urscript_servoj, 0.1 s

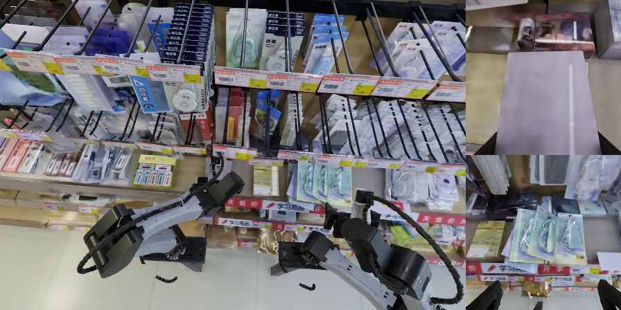R joints 52 7 52 -92 41 36, 104 -278 215, 84 -1 -55, -2 -100 -1, 93. L joints -50 66 29 -24 -36 -43, 233 106 70, 70 7 -71, 7 -100 -4, 78. Camera -126 40 924, 48 1 -88, 5 -100 1
servoj([0.9061, 0.1297, 0.9046, -1.5984, 0.7236, 0.6254]) # right
rq_move(0) # right
servoj([-0.8676, 1.1436, 0.4983, -0.4164, -0.6219, -0.7544]) # left
rq_move(42) # left

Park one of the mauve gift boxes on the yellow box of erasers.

servoj([-0.8607, 0.9065, 0.5087, -0.6384, -0.6062, -0.7189]) # left
rq_move(58) # left
